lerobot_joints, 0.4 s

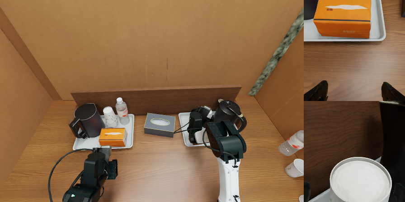R joints 8 129 60 55 46 9, 526 -302 94, 76 -63 -16, -64 -77 3, 85. L joints -10 33 28 -41 -8 -7, 216 233 153, 71 1 -70, 1 -100 0, 54. Camera -43 31 820, 69 0 -73, -2 -100 -2
{"right_j1.pos": 8.4, "right_j2.pos": 129.5, "right_j3.pos": 60.2, "right_j4.pos": 55.1, "right_j5.pos": 46.5, "right_j6.pos": 8.6, "right_grip.pos": 96, "left_j1.pos": -10.2, "left_j2.pos": 32.9, "left_j3.pos": 28.0, "left_j4.pos": -40.5, "left_j5.pos": -7.8, "left_j6.pos": -7.4, "left_grip.pos": 61}

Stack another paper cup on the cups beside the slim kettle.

{"right_j1.pos": 13.4, "right_j2.pos": 121.9, "right_j3.pos": 48.9, "right_j4.pos": 57.9, "right_j5.pos": 50.3, "right_j6.pos": 11.2, "right_grip.pos": 96, "left_j1.pos": -10.2, "left_j2.pos": 32.9, "left_j3.pos": 28.0, "left_j4.pos": -40.5, "left_j5.pos": -7.8, "left_j6.pos": -7.4, "left_grip.pos": 62}
